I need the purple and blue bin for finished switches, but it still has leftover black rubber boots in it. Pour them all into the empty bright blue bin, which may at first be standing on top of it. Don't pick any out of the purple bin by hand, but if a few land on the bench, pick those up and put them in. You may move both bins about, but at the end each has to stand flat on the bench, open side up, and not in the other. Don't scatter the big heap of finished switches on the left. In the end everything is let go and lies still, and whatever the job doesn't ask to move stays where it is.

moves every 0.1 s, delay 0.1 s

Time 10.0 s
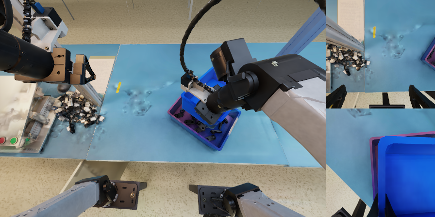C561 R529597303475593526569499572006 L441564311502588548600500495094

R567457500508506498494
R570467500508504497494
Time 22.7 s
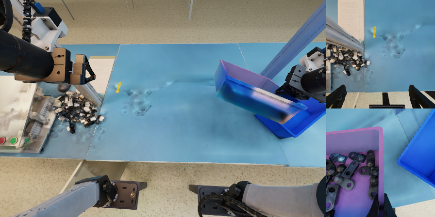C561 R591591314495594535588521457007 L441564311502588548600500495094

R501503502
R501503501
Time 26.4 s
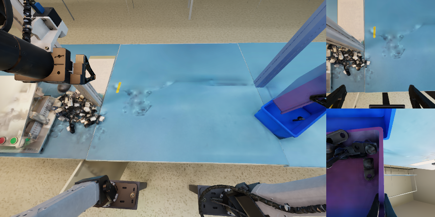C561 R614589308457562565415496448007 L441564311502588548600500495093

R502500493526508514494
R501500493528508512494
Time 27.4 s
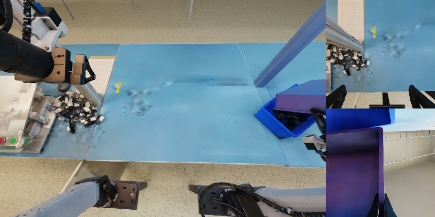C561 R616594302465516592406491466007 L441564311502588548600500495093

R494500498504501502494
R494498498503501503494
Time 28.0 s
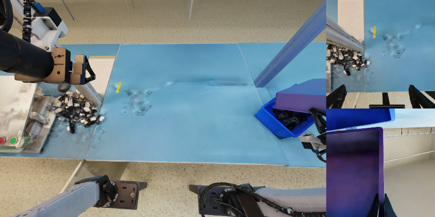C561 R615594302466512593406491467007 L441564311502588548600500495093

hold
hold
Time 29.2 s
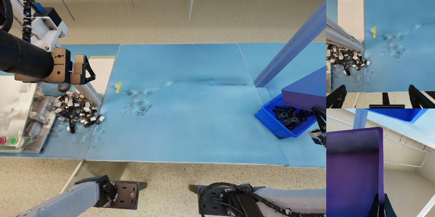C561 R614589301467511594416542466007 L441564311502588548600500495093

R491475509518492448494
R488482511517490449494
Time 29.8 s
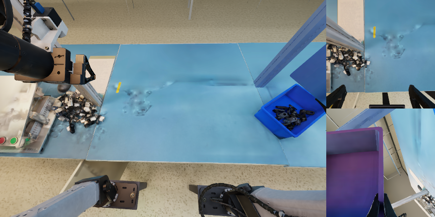C561 R609581305463511592463589475007 L441564311502588548600500495093

R480500518510484448494
R478503519509483449494
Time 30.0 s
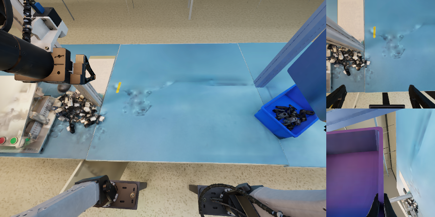C561 R605580307459513590486597479007 L441564311502588548600500495093

R477505520509482449494
R476509521509480451494
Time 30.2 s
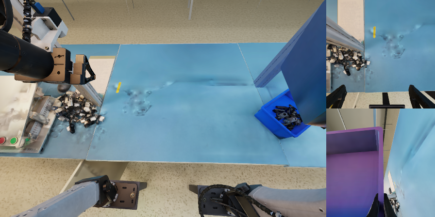C561 R601580310455518587511598485007 L441564311502588548600500495093

R476512521509479452494
R475516522509478453494
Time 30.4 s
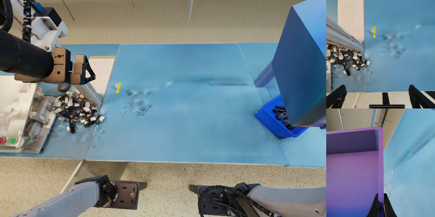C561 R596581313450524583534594494007 L441564311502588548600500495093

R475517523509477454494
R473518524509476454494
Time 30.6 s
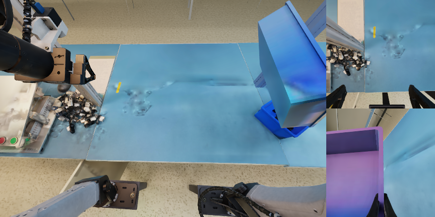C561 R591584316446530578553585504007 L441564311502588548600500495093

R473520525509475455494
R472523526510475456494
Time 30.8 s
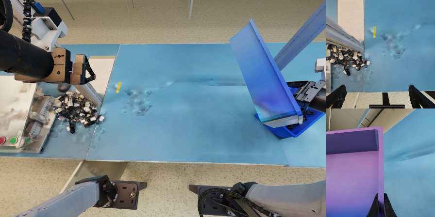C561 R585587320442537572568571518007 L441564311502588548600500495093

R473525527511475457494
R471529528511475460494
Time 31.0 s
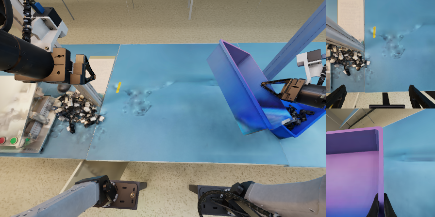C561 R579590324440545566577555533007 L441564311502588548600500495093

R469533528510475463494
R467538526507478470494
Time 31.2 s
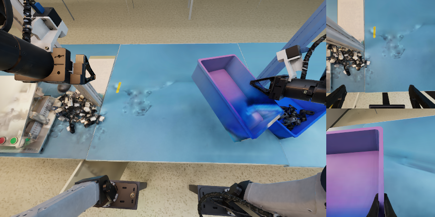C561 R573593328439551560579536550007 L441564311502588548600500495093

R468543524505480475494
R474546520502485481494
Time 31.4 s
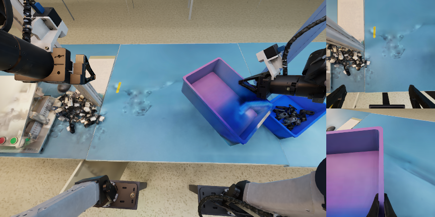C561 R565596331438556555575521563007 L441564311502588548600500495093

R479546517500489484494
R486541515500493487494
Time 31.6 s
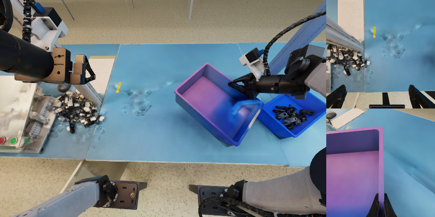C561 R559602333437560549569514571007 L441564311502588548600500495093

R490537515500495489494
R493539513500498492494
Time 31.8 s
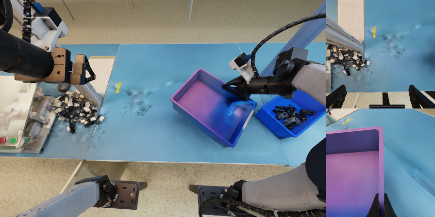C561 R556607334437562547565509576007 L441564311502588548600500495093

R495542512499499494494
R497544505496501496494
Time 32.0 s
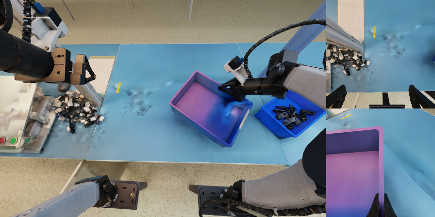C561 R554611335437563546562506578007 L441564311502588548600500495093

R499543501493502497494
R501531501494503498494
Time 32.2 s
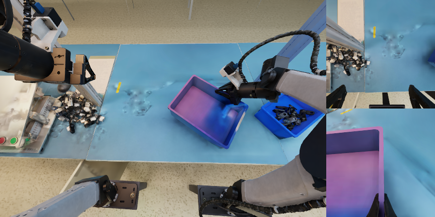C561 R553617335436563544561507579007 L441564311502588548600500495093

R502521503495504498494
R502514504496504497494
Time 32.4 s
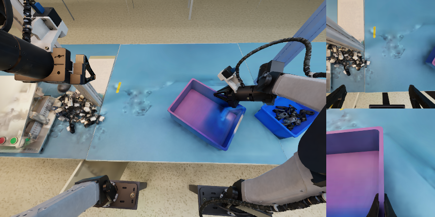C561 R553621334436564543561508579007 L441564311502588548600500495093

R502512504496504497494
R502512503495504498494
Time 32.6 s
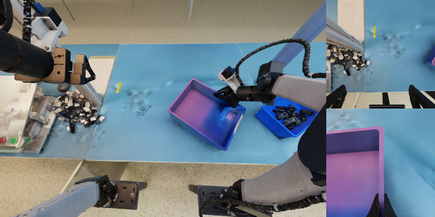C561 R553621335437564544561507579007 L441564311502588548600500495093

R501512502495504498494
R501511502494504499494
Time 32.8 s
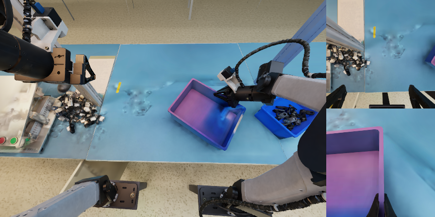C561 R553621335437564544561506579007 L441564311502588548600500495093

R501509501495503499494
R501505500497502500494
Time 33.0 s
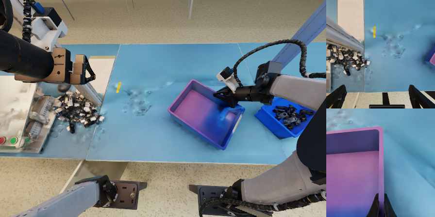C561 R553623335439566543563508578007 L441564311502588548600500495093

hold
hold
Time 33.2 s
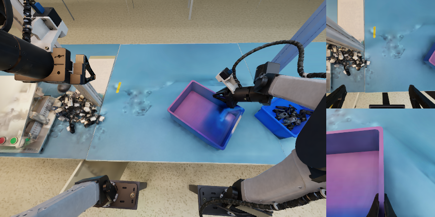C561 R553624335439567543564509576007 L441564311502588548600500495093

hold
hold
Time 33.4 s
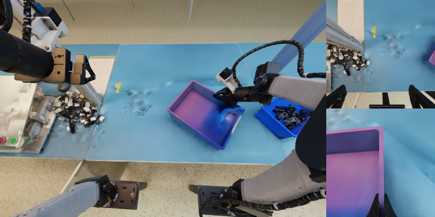C561 R553624335439567543564509576007 L441564311502588548600500495093

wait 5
R501505503502500500494
R501511505503500499494
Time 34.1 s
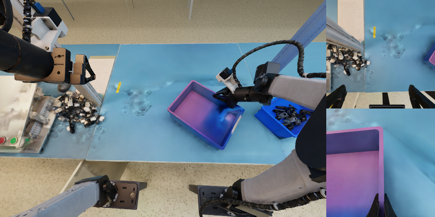C561 R553624335439567543564509576007 L441564311502588548600500495093

R501515503
R500518499500500500494
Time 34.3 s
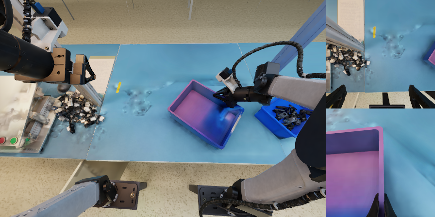C561 R554625336440567544564507576007 L441564311502588548600500495093

R499516498498500501494
R499512498
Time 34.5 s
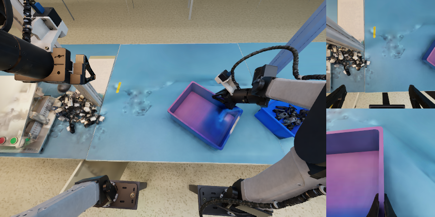C561 R554628336440567544564508576007 L441564311502588548600500495093

R499508498499500501527
R499506498499500500527
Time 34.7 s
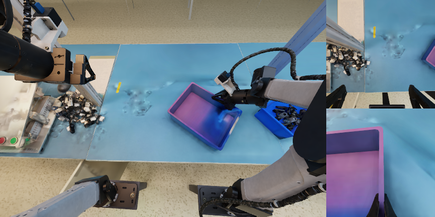C561 R554629336440567543564508576010 L441564311502588548600500495093

R499505498499500500520
R500505498
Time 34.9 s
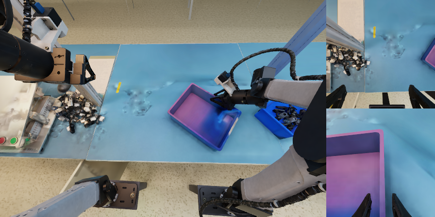C561 R553629336439566543564509576032 L441564311502588548600500495093

R500505498
R500505498
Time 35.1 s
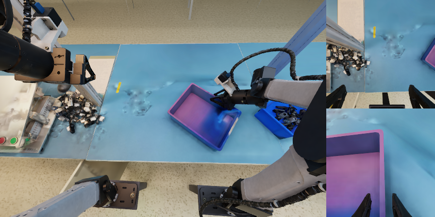C561 R553629336439566543564510576033 L441564311502588548600500495093

R502498498
R503491497500499499500
R509466496500499499508
R515442496500500498508
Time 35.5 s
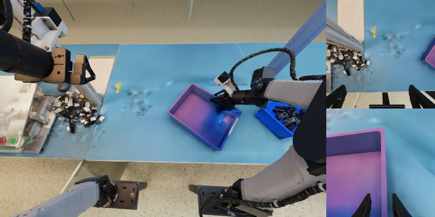C561 R553629335438567541564512576035 L441564311502588548600500495093

R520417493499504496523
R521406485496508494519
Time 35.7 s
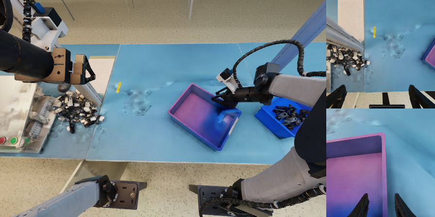C561 R555622335439567541564513576045 L441564311502588548600500495093

R517411469487516492529
R514421456478524490520
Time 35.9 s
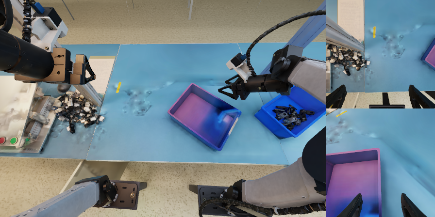C561 R558605336442568545567508573063 L441564311502588548600500495093

R513436447473533489525
R514444443473539488515
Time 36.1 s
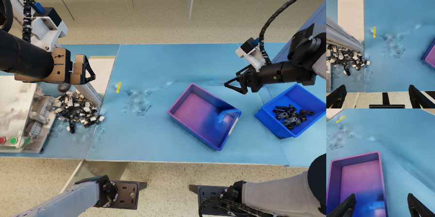C561 R560591331450573546575510565081 L441564311502588548600500495093

R514454443476543488509
R515459445480545487500
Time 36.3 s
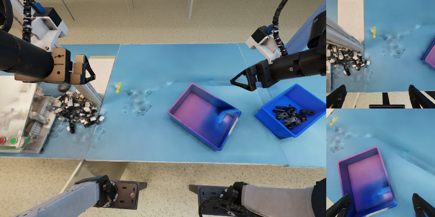C561 R561580322465582546588513545092 L441564311502588548600500495093

R518465450486542488500
R519467455491540488500
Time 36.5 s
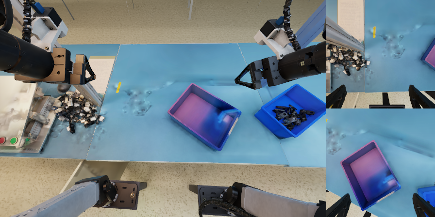C561 R562575317475586545594512531092 L441564311502588548600500495093

R518475464495531490500
R514479473498523491500
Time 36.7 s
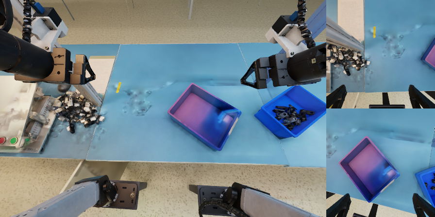C561 R563570311486588544599509514092 L441564311502588548600500495093

R512486483499515493500
R510490490500510494500
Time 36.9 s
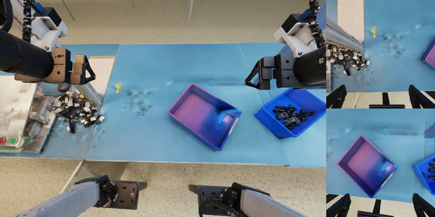C561 R564568307492590544600507504092 L441564311502588548600500495093

R509491495501506494500
R508491496502504494500
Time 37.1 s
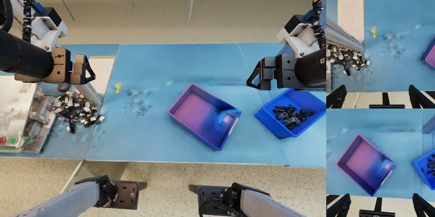C561 R564568306494590542600507500092 L441564311502588548600500495093

R507490497503503494500
R507490498503502495500
